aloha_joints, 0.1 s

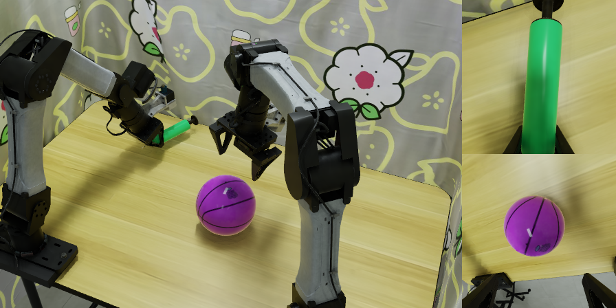R joints 43 100 98 -83 -8 63, 232 -66 203, -2 17 -99, -35 -92 -15, 91. L joints -7 106 59 -16 7 10, 409 238 33, 44 -18 -88, -34 -94 2, 31. Camera -552 -379 907, 72 30 -63, 40 -92 1
[-0.125, 1.841, 1.033, -0.283, 0.124, 0.181, 0.32, 0.745, 1.743, 1.717, -1.447, -0.135, 1.105, 0.96]

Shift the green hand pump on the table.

[-0.091, 1.736, 0.904, -0.215, 0.153, 0.222, 0.00, 0.745, 1.743, 1.717, -1.447, -0.135, 1.105, 0.95]
